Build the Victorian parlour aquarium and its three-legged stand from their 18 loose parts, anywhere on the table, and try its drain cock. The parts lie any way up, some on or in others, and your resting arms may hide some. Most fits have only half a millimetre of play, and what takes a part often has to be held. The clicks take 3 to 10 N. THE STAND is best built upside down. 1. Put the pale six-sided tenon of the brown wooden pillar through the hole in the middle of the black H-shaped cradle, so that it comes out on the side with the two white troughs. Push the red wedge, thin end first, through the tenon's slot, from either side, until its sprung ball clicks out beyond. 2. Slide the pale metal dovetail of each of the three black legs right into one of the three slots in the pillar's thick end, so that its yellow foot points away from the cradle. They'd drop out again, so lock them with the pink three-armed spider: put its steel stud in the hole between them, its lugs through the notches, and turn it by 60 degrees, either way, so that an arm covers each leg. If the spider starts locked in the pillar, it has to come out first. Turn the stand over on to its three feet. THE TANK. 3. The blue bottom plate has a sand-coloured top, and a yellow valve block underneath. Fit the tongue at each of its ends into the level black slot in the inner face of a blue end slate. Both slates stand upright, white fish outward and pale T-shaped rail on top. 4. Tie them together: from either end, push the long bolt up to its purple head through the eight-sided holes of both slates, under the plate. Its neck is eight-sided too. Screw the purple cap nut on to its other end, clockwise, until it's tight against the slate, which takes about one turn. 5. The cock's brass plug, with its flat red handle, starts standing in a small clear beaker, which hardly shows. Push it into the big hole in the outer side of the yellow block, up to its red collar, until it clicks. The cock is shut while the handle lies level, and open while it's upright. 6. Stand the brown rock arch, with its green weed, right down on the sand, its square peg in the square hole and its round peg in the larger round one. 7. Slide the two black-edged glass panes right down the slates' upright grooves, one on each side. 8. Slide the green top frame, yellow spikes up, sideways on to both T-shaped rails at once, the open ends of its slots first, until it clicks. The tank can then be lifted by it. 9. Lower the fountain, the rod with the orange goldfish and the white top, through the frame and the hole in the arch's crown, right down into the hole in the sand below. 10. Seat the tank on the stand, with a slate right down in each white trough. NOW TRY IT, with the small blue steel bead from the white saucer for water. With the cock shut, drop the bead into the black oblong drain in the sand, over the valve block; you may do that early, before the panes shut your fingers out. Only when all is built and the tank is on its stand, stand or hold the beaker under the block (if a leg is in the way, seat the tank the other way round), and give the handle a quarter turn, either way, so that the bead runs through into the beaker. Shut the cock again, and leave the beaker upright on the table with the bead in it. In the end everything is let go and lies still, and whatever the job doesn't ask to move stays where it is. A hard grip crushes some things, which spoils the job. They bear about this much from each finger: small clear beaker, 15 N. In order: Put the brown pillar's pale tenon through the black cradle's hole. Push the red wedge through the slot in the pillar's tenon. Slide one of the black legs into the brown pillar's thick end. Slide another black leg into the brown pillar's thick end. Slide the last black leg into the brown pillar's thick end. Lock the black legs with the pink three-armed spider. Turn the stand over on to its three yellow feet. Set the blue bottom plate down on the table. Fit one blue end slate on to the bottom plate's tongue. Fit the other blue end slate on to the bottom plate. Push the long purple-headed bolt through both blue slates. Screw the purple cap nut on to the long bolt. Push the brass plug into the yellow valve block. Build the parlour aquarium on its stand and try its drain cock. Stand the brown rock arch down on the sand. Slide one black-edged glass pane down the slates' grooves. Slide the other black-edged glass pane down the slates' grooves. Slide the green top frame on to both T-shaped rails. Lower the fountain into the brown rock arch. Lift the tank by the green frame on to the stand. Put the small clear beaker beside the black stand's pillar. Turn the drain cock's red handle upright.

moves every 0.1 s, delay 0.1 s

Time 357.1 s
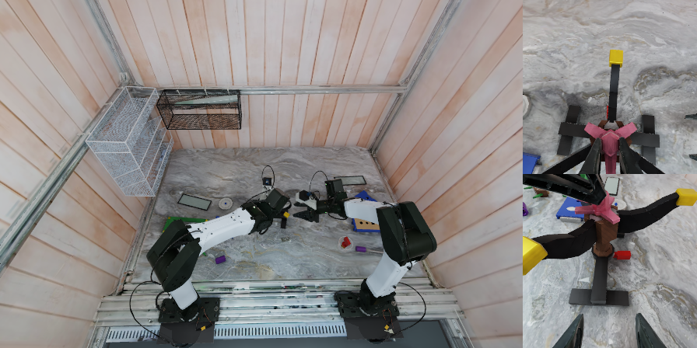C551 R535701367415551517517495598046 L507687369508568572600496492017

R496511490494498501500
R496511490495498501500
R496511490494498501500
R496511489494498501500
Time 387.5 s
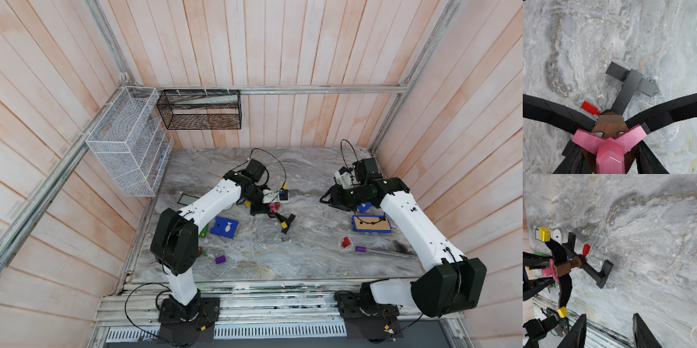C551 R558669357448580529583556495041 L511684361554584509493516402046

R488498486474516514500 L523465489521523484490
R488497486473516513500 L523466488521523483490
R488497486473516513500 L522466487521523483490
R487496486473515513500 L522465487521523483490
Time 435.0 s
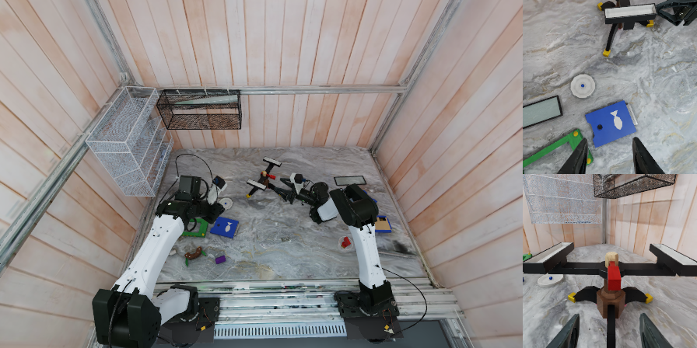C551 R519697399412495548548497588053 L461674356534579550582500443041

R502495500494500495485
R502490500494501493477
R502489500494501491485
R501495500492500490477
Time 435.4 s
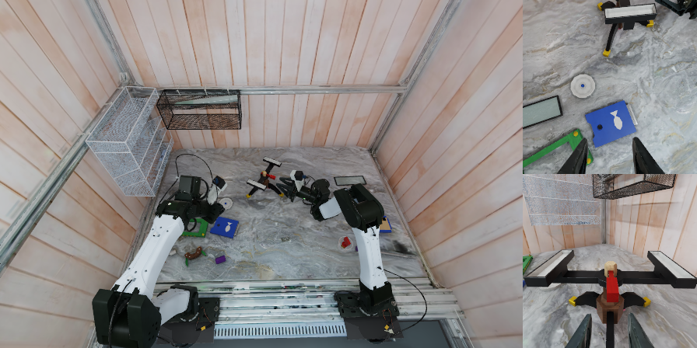C551 R519690400412498548548497588025 L461674356534579550582500443041

R501503500490501490484
R498511501490501492482
R496515503492501494491
R496516504494501495500
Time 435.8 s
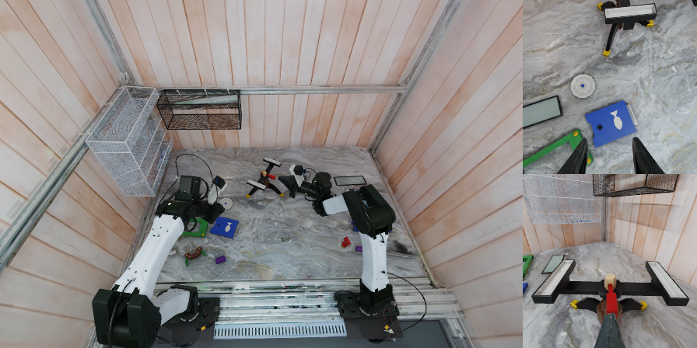C551 R520687399413506548548498588000 L461674356534579550582500443041

R495512504496500497500
R496509503497500498500
R496508502497500498500
R496509502497500498500
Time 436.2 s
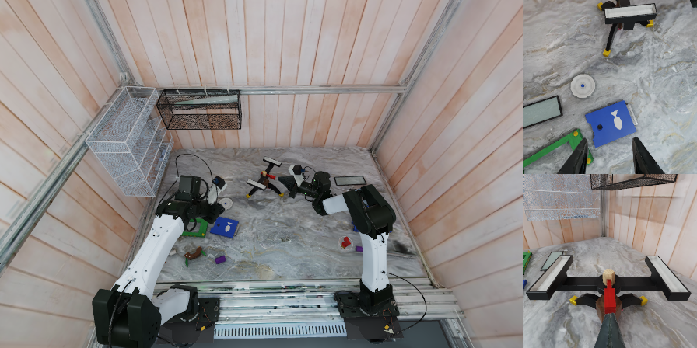C551 R520688400413508548548498588000 L461674356534579550582500443041

R496508502497500498500
R496507502
R496507502
R496506502
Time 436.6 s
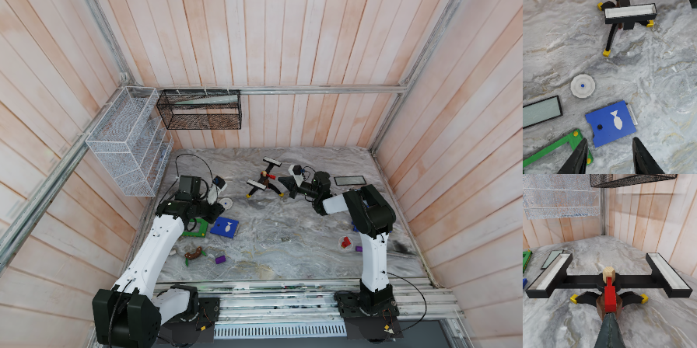C551 R520689400413509548548499588000 L461674356534579550582500443041

R496506502
R496506502
R496506502
R497506502
R498507501
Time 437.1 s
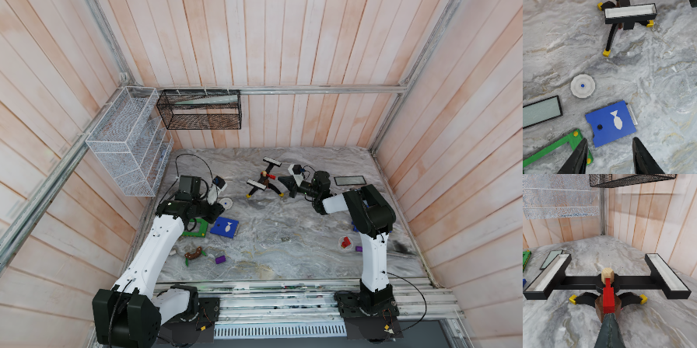C551 R519688401413509549549499587000 L461674356534579550582500443041

R498507500
R498506499
R498505499
R498505499
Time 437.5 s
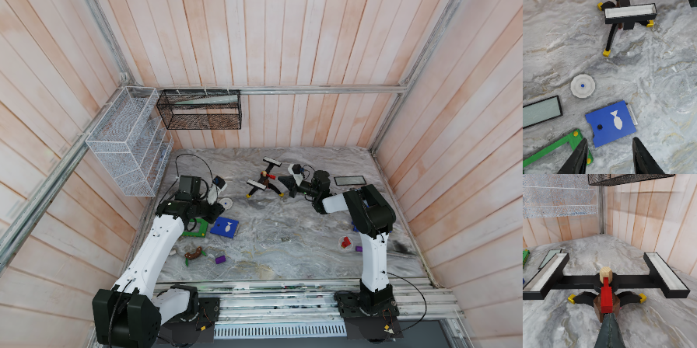C551 R520689401413510549549499587000 L461674356534579550582500443041

R498505499
R498504499
R498504499
R498504499
R498504499
R498504499
R498504499
R499504499
R499504499
R500503500
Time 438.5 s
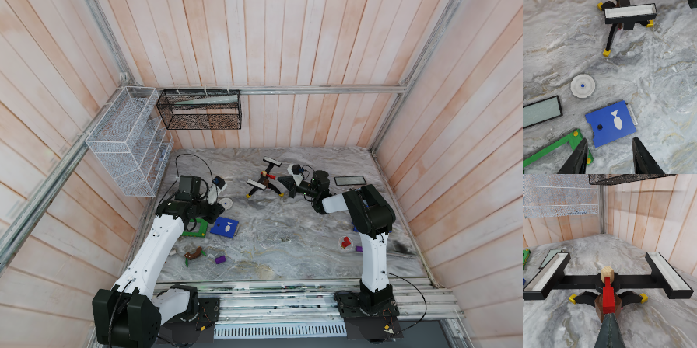C551 R519689401413510549549499587000 L461674356534579550582500443041

R500503500
R500503500
R500502500
R500502500
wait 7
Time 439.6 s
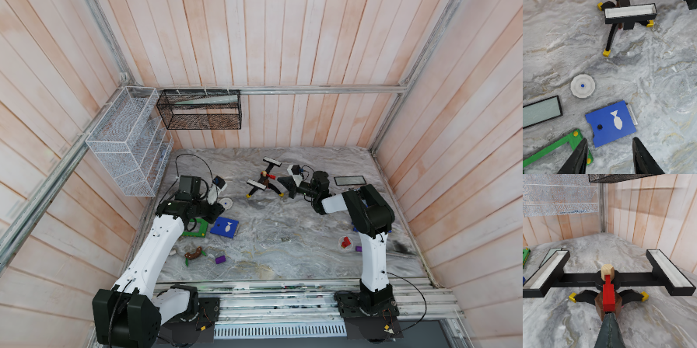C551 R519690401413511548549500587000 L461674356534579550582500443041

hold
R498499500
R495500501
R494500502
R493500502
R495500502
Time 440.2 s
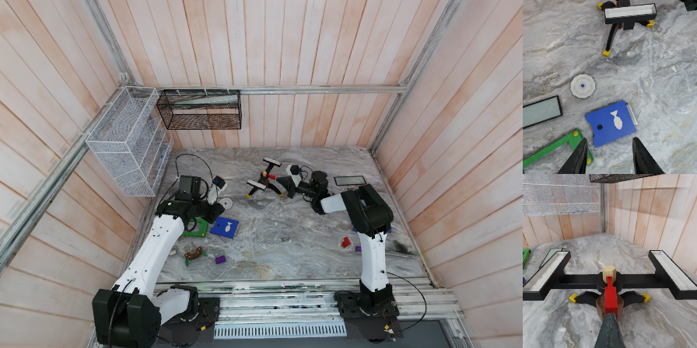C551 R517690401413510548548500588000 L461674356534579550582500443041

R496499502
R497500503
R497500503
R497501503
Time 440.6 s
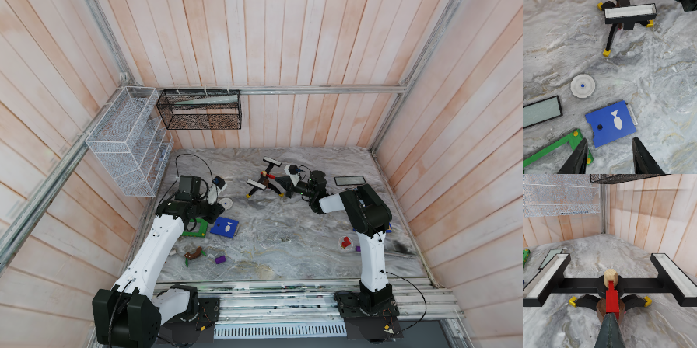C551 R516690401413510548548499588000 L461674356534579550582500443041

R497502502
R498502501
R499502501
R499502501
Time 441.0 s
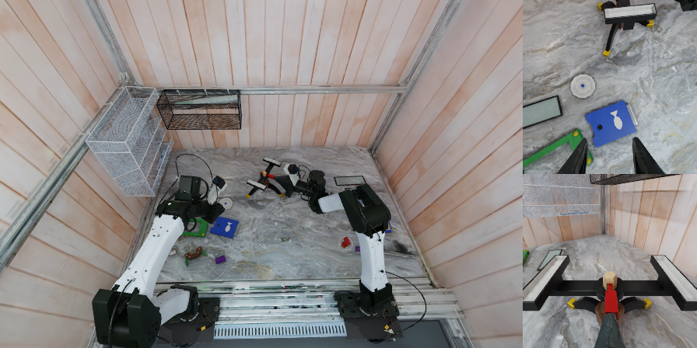C551 R515690402413510548548499588000 L461674356534579550582500443041

R499502501
R499502501
R499502501
R499502501
R500502500
R500502500
R500502500
R500502500
R500502499
R500502499
R510500494 L501507491494503504500
R519497489 L503514482488506508500
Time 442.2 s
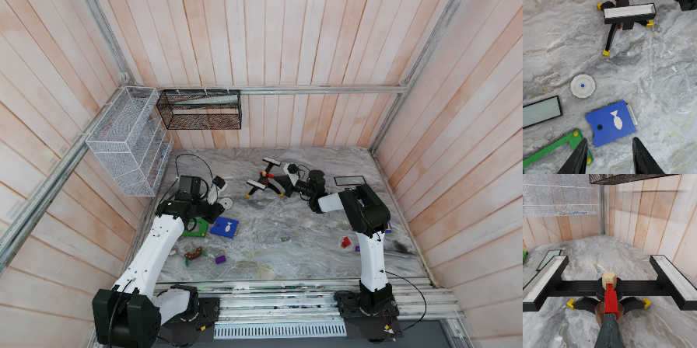C551 R515690402413510548549499587000 L461675356534579550582500443041

R523494477496503501514 L504521474483509513500
R524484469494506503507 L504523471481511515500
R516469463494510508507 L502522470481512517500
R506460462493514511500 L500521469482512518500
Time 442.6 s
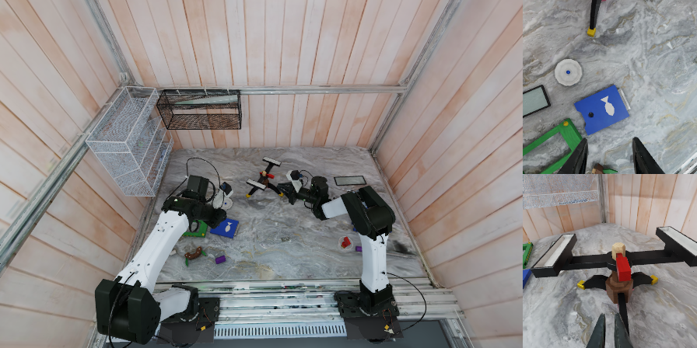C551 R521694393415517551552508585007 L464681349529590534576500435041

R501466473495511510500 L498515476486509514500
R498472471493512511507 L497515476487509514500
R502475472491516512506 L497515475486509515500
R506479476493514510500 L498512479488508513500
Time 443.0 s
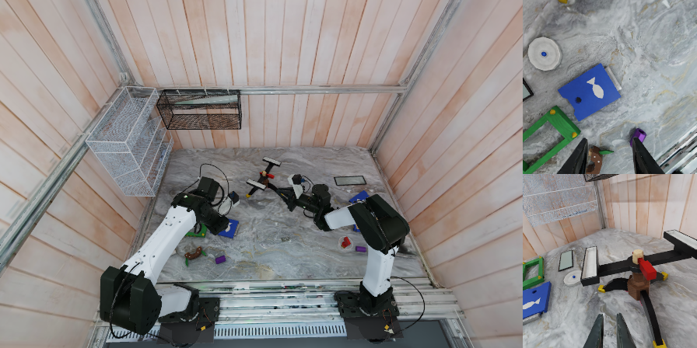C551 R519689382420517558560520577015 L465686343519596520568501427041

R503474473494515512507 L498513478488509514500
R503472473493517515507 L496514476487510516500
R508477478494515512500 L497511479489509513500
R505475475494515515506 L496513478488510515505
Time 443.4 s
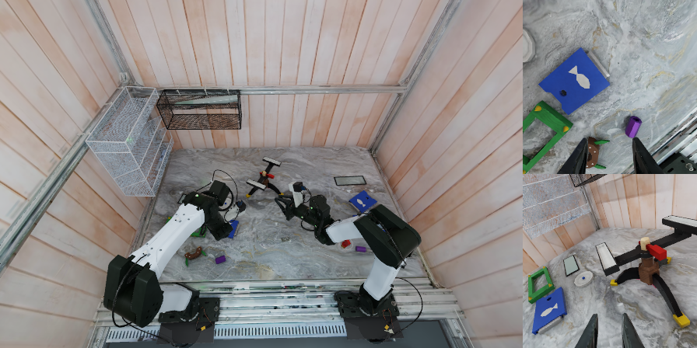C551 R516687373425517564566530569021 L466689338511599510561502421041

R506474474493518516506 L495513476488510517505
R509480479494515514500 L496511479489509514500
R506478474494515515507 L495512477488510516500
R509480474492518517507 L494512475488511517500
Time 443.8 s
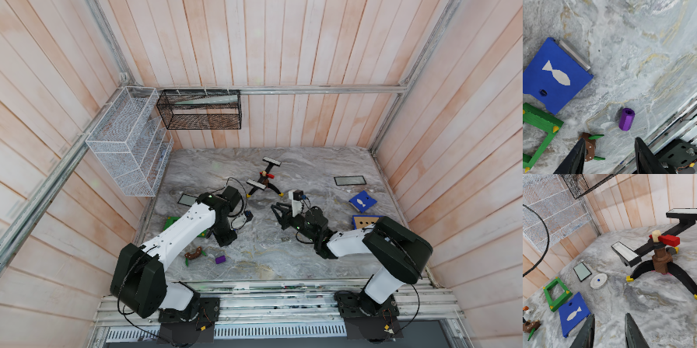C551 R514682363432514572569543558030 L467694333499600501552501414045

R511485479494516514500 L493510478490508515500
R510485478494515514506 L493511478490509515500
R514487484494516514506 L489512479490507515500
R513488481494516514500 L488515477489507516500
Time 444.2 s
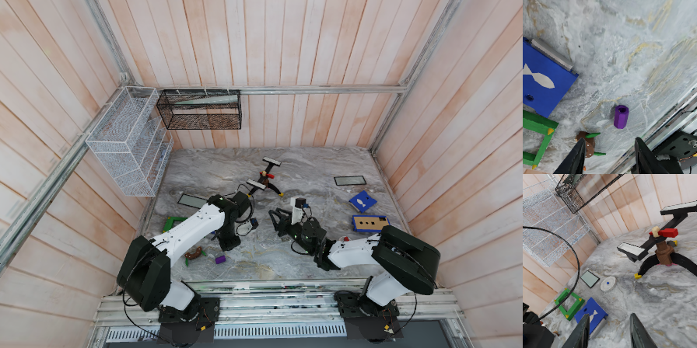C551 R512679354439512578570555546039 L469697329489599498542502409045

R511489486496512511500 L488512479490506514500
R514491491496511509507 L486511482492503512500
R514493492496510508507 L485510485493501510500
R513493491497509508500 L485512486493500509500
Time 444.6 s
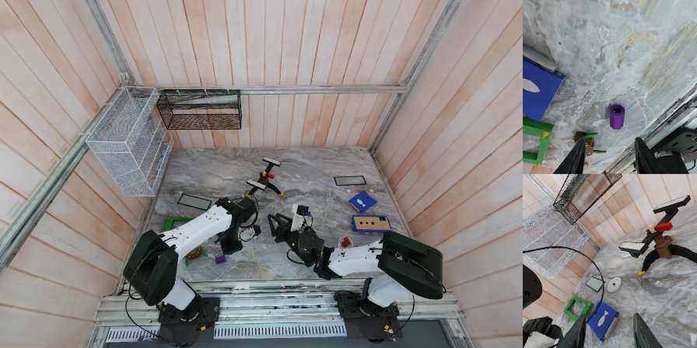C551 R512677349445510583568563538045 L469700326483598495537502407045

R510494490498507508500 L487511488494500508500
R511495492498507507500 L489510489495501507500
R511495493498507506500 L489509489495501506500
R510494493498507506500 L489509489495501506500
